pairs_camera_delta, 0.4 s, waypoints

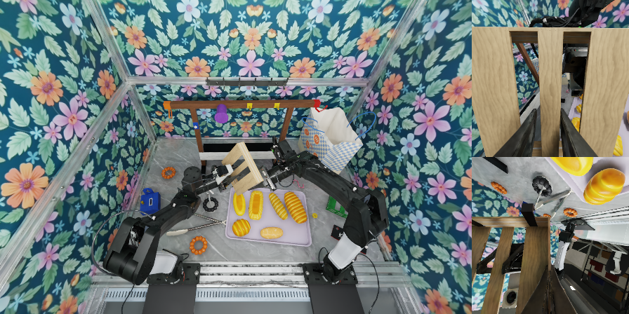R 60 121 761, -85 48 20, 44 87 -24, 4. L 1 59 780, 89 -34 30, 42 88 -25, 33. Camera 901, 1 -63 -78

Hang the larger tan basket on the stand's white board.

R: position x=+0 y=-2 z=-2 rotation rx=+0.1 ry=-0.3 rz=+0.4 grip=-4 | L: position x=-20 y=+9 z=-4 rotation rx=-0.5 ry=-0.2 rz=+0.1 grip=-2
